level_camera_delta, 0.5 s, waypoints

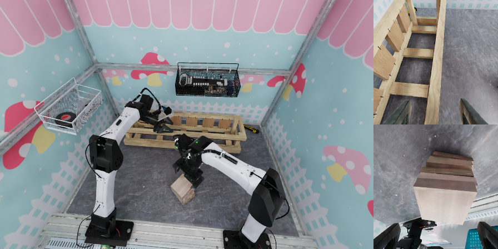R -2 667 299, -28 96 -10, 74 14 -66, 94. L -80 604 567, 83 55 3, 2 2 -100, 57. Camera 824, 1 72 70, 100 -1 0

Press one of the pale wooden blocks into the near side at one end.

R502502498497501499500 L507505505496512498499
